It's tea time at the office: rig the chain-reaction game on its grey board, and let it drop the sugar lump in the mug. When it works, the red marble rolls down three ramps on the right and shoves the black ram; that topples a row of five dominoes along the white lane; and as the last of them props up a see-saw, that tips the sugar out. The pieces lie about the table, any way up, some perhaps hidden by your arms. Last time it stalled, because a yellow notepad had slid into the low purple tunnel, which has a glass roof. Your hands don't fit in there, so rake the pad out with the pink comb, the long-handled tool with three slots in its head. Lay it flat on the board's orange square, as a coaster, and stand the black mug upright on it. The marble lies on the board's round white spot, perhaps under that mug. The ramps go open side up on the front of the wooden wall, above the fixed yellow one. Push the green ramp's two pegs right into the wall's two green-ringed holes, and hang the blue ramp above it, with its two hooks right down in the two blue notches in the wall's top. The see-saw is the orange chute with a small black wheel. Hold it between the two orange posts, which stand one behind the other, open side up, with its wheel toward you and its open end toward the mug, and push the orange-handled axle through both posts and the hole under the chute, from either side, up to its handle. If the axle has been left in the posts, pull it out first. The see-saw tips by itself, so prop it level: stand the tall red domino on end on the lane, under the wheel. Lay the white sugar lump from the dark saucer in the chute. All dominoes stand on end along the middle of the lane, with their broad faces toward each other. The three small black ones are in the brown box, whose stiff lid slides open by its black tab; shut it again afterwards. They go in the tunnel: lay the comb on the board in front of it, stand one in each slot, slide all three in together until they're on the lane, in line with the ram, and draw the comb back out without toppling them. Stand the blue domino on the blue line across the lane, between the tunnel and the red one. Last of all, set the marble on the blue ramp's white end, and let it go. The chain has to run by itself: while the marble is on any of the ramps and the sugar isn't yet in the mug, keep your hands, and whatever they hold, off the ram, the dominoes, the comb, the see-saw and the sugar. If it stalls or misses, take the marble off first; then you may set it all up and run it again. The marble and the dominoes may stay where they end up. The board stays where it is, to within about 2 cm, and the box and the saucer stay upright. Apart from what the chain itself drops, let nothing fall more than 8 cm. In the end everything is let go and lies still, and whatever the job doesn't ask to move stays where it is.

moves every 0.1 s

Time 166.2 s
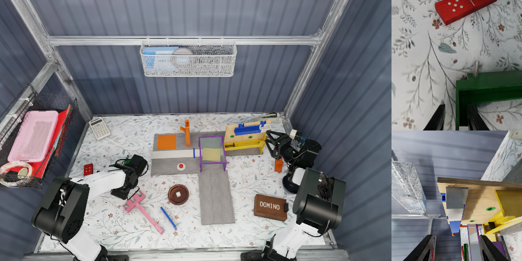C551 R579687390446512584515599496053 L416724347448582523527491596025

L499500500500500500475
L499500500500500500475
L500500500500500500490
hold
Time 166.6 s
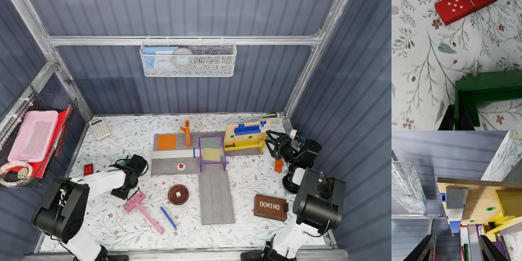C551 R579687390446512584515599496053 L416724347448582523527491596003

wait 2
R488495495504503498500
R475489489508505496500
R467483486512507495500
R463479487514506494500 L503487500500502499498
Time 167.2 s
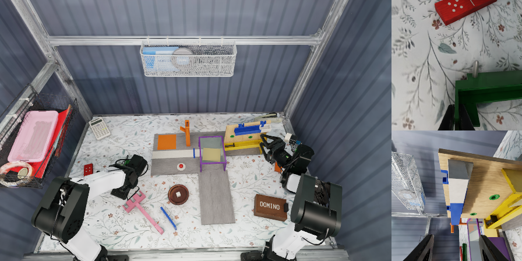C551 R570687385448510585518598499053 L416724347448582523527491596003

R467480487513506495500 L506474500500503498498
R468484486511507495500 L509461501500504496498
R480487491509506497500 L509463502501504496498
R479488491508506497494 L516465505504505494498
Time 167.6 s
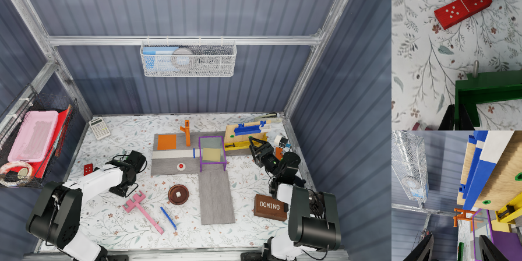C551 R559684380450505586523597508052 L417717348450584523529491595003

R478489490508506497494 L522471503504507492498
R469490484508505497500 L529471504504510490498
R476490489508504497500 L525473506505508491498
R479489490508506497500 L526473508506509490498
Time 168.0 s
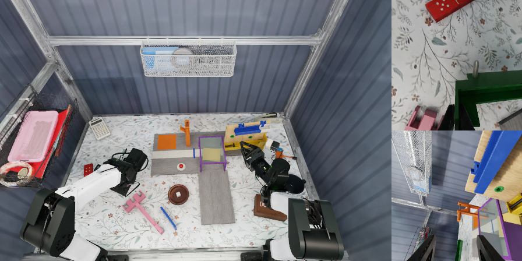C551 R548682374451502587525596512048 L423712348458587527535488593003

R478490490508507496500 L528474507506510489498
R469489484509506496500 L533472507506511487498
R478489489508505497500 L528474507506509489498
R482489490508507497493 L530472509507509488498
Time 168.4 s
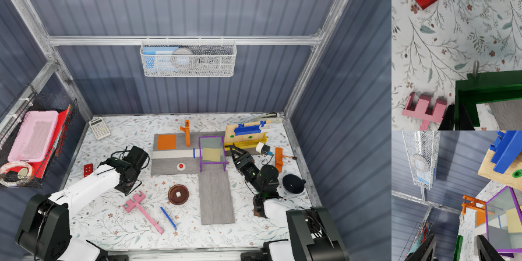C551 R538680369451499587529594518046 L430709348468589532541483590003

R480488489509507497493 L531472509508510487498
R470487483509506497500 L536468510509512485498
R479488488508506498500 L530470511509510487498
R482488492508508498500 L532470511509510487498
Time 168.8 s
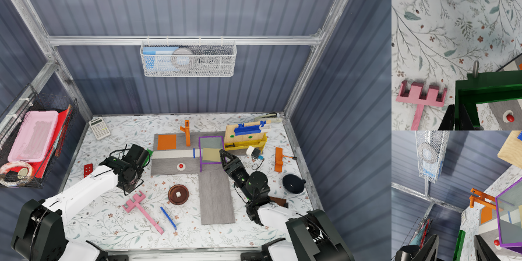C551 R528678364450495586531592524041 L436705348479591535546478586003

R480489493508509498500 L533470510509510487498
R469489490508507497500 L537468510509512486498
R478492494506507498500 L532469510509510487498
R480496495505508497500 L532469511509509487498
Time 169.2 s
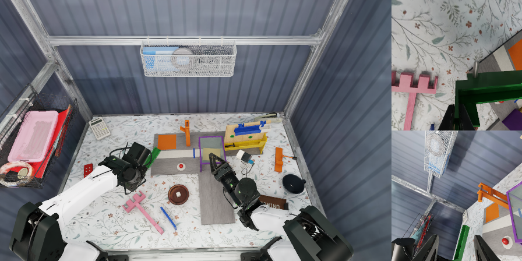C551 R518677359452491587535589528041 L443702349491592538551472581003

R477497493504507496500 L533469510509510486498
R467499488504505495500 L537468510509511485498
R474498491503504496500 L533469510509510486498
R474496501504504496500 L539464511510512484498
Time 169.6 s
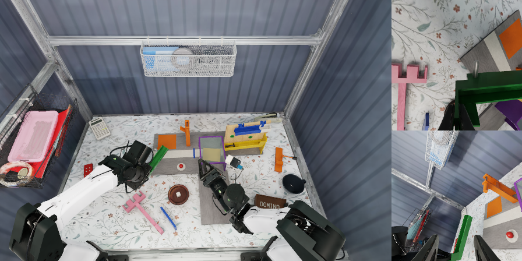C551 R507678354451492587540586530041 L449700349501592538555467577003

R471493507505502495500 L546459511511514481498
R475493509504501496500 L541461511511512483498
R484494504503500498500 L544458511511513481498
R495497503 L544456510511514480497
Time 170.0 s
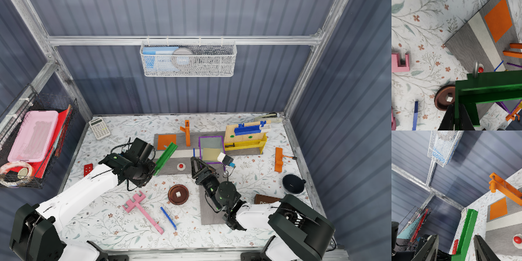C551 R501676355451491587543584533041 L458695350516591539558459571003

R497499503 L541457509511513481498
R496499502 L541457509512513482498
R496499502 L538459508511512483498
R496499502 L536460508511511484498
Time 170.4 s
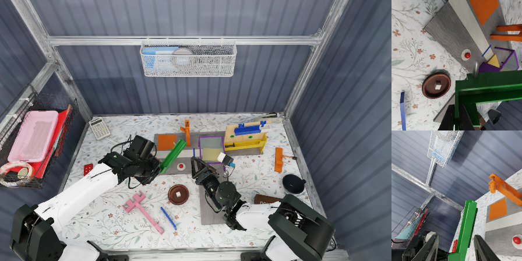C551 R501676355451491587543584533041 L466691351530587539559451564003

R496499502 L533460509511510485498
R496499502 L530463509510509486498
R497498502 L526466508510507488498
R497498502 L525470508509507489498
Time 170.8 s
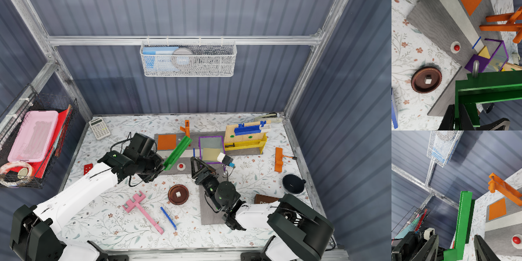C551 R501677356451491587544584533041 L470687352538584540558445560003

R497498502 L524473507508506489497
R497497502 L525474508507507489498
R497498502 L525475508507507489498
R497498502 L525476508507507489497
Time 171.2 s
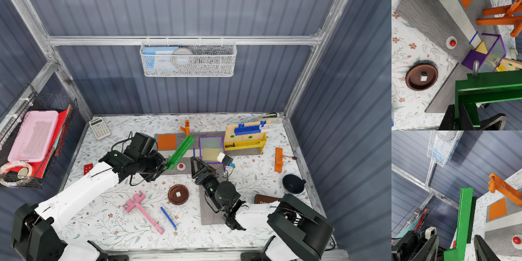C551 R501677356451491587544584533041 L473687352542582538558443558003

R497498502 L521475508507506490498
R497498502 L519475507507505491498
R497498501 L517475507508504492498
R497498502 L515475508508503493498
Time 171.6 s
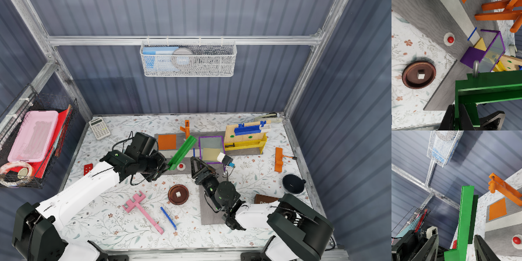C551 R501677356451491587544584533041 L474687352545582537558442558003

R497498501 L515476508508503493498
R497498501 L515476508508503493498
R498498502 L515476508508503493498
R497498502 L514476507508503493498
R497498502 L514476507507503493498
R498498502 L514476507507503493498
R498498502 L514477507507503493498
R498498502 L514477507507503494498
R498498502 L514477507507503494498
R498498502 L514476507507503494498
R498498501 L514477507507503494498
R498499501 L513477506507503494498
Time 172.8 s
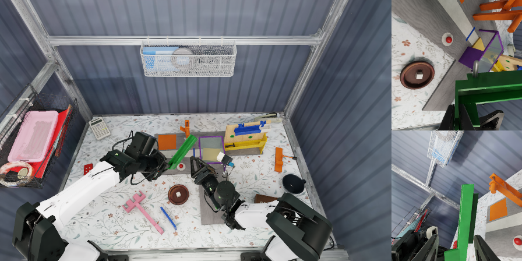C551 R501676356451491587543584533041 L475686352545581538557442557003

L513478506507503494497
L513478506507503494498
L513478506507503494498
L513478506507503494498
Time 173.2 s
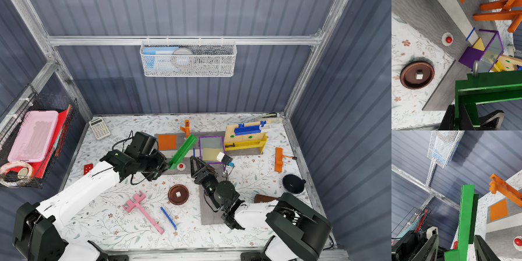C551 R501676356452490587543584533041 L475686352545581538557441557003

L513478506507503494498
L512479506507503494498
L509484504505502495498
L505490502503501497498
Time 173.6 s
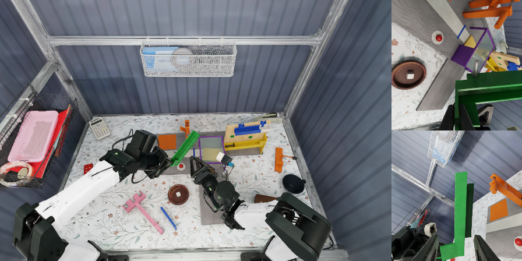C551 R500676356452490587543584533041 L477683354549577540556437553003

L503493500
L502493500
L502494501
L501494501
L501494501
L501494501
L501494501
L501494501
L501494501
L501494501
L501495500
L501496500
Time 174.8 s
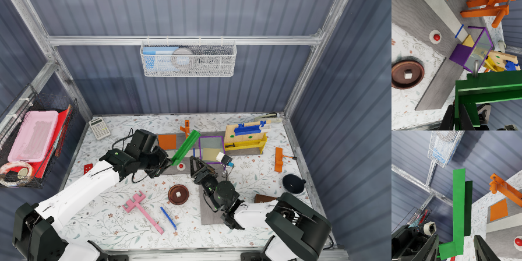C551 R500676356452490587543584533041 L478682354550577540556436553003

L500497500
L500497500
L500497499
L500497500
R494500509 L500497499
R490501517 L500497499
R489501519 L500497500
R492502518 L500497500
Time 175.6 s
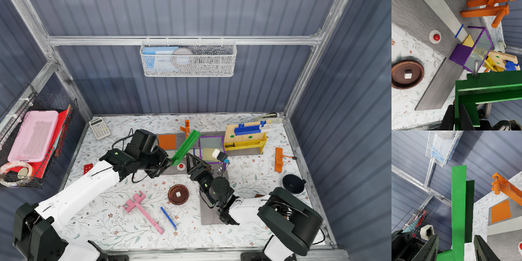C551 R497677360452491587544584533041 L478682354550577540556436553003

R494503515500500499500 L500497499
R495503514 L500498499
R495503512499500499500 L500497499
R498502508 L500497499
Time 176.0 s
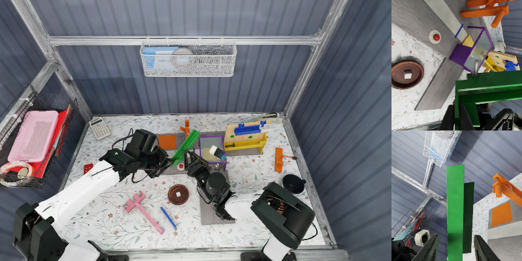C551 R495677364452491587544584533041 L478682354550577540556436553003

R498501507 L500498499
R498502507499500499500 L500498499
R496503508 L500498499
R496504509499500499500 L500498499
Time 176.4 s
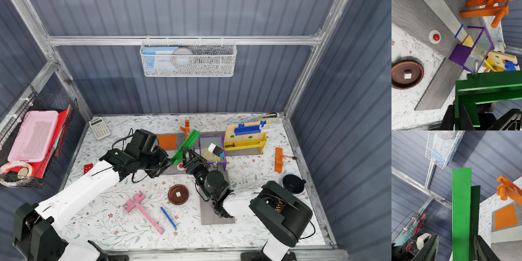C551 R493675366453489587543584534041 L478682354550577541556436553003

R497504508 L500498499
R499505505 L500498499
R501504504 L500498499
R502505503 L500498499
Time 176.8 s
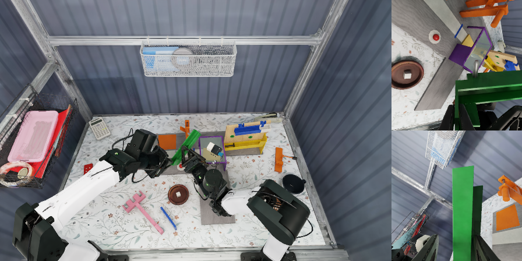C551 R492675367453489587543584534041 L478682354550576541556436552003

R502505503 L499498499
R502505503
R502505503
R502505503
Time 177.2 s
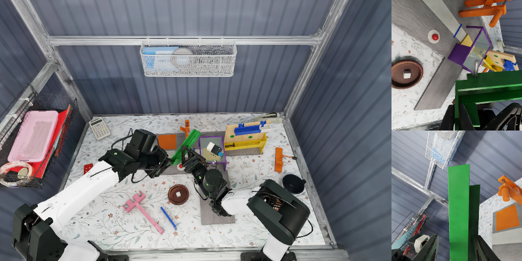C551 R492675367453489587543584534041 L478681354550576541556435552003

R502505503
R501505502
R500504501
R499503500
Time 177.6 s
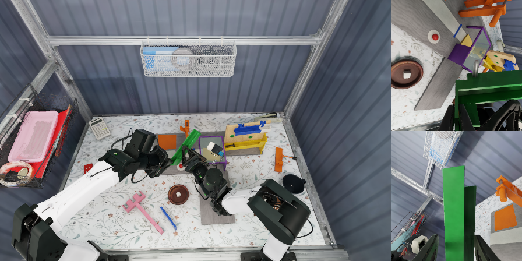C551 R493676368453490588544584533041 L478681354550576541556435552003

R499502500
hold
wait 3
R500501500500500500460
R500501500500500500460
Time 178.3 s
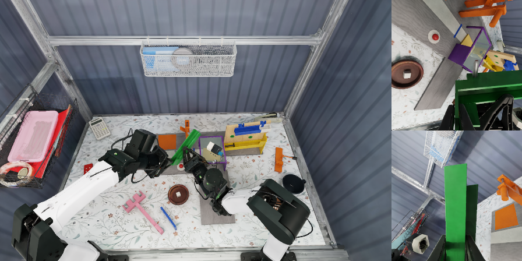C551 R492676367452490587543583534019 L478681354550576541556435552003

R500501500500500500480
R502502501499501500482
R502502501499501500482
R502502501499501500482
R502502501
R502502501
R502502501
R502502501
R502502501
R502502501
R502502501
R502502501
R502502500
R501502500
R501502500
R501502500
R501502500
R501502500 L500501500500500500523
R501502500 L500501500500500500523
L500501500500500500517
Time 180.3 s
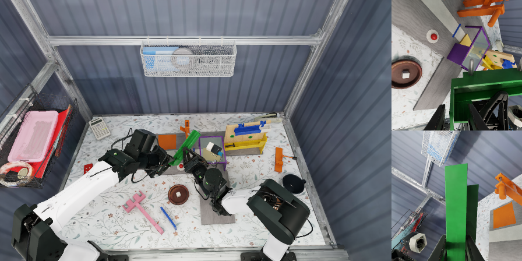C551 R492677368452492587545584532019 L478680354551575541555434552025

R501498500 L499503499
R501496499 L498503499
R501496499 L498504499
R501496499 L488495491498499502500
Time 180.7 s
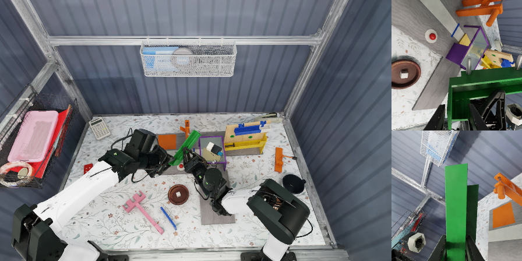C551 R492677368452492587545584532019 L479680354552575542555434551025

R501496499 L480486483497499503500
R501496499 L475482478497499503500
R500496499 L478479482498499503500
R500496499 L483478488499500502500
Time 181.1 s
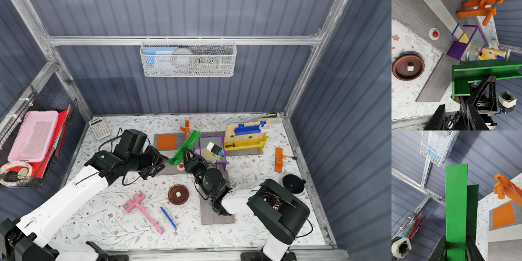C551 R492677368452492587545584532019 L474673349552574542553433551025

R515494496501504506490 L489488494498501503500
R530493493501508511490 L492497496498501503500
R539490491501510514490 L493503497498501504500
R545483490502512517490 L494504498498500504500
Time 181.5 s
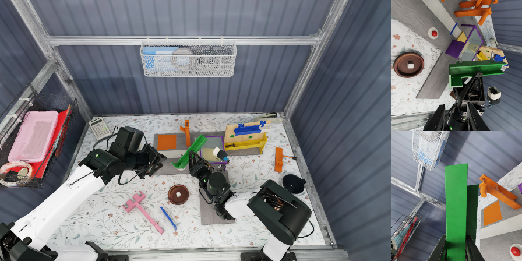C551 R500682366459495591544586525019 L473670348553574542554433551025

R547476490504512520490 L495504498498500503500
R549478489503513521490 L495503499499500503500
R537481492503509517490 L495503499499500503500
R537485494503509516490 L495503499499500503500
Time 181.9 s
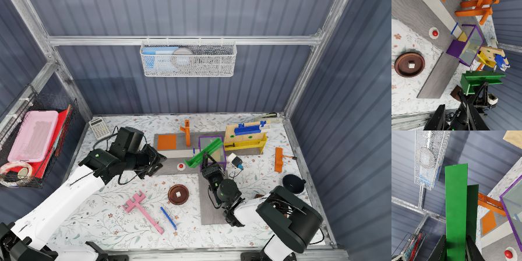C551 R513681364471491595534592519019 L473670348553574542554433551025

R539488495503510516490 L495503499499500503500
R546494493501511517490 L495503499499500503500
R535491494502508514490 L495503499499500503500
R532494498502508514490 L496502500
